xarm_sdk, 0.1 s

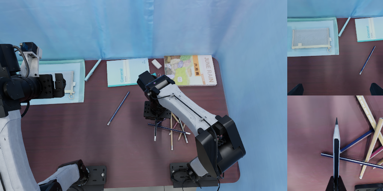R 210 -81 77, -17 1 -99, -12 -99 1, 6. L 273 268 313, 50 -1 -87, -1 -100 1, 95. Camera 15 -13 867, 35 -2 -93, -4 -100 1
right.set_servo_cartesian([210.4, -80.5, 76.7, 179.2, 9.5, -7.2])
right.set_gripper_position(52)
left.set_servo_cartesian([273.4, 267.5, 313.5, 179.1, -29.9, 0.1])
left.set_gripper_position(850)

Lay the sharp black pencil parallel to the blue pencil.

right.set_servo_cartesian([233.1, -17.2, 64.3, 179.4, 2.3, -27.3])
right.set_gripper_position(0)
left.set_servo_cartesian([273.3, 267.5, 313.5, 179.1, -29.9, 0.1])
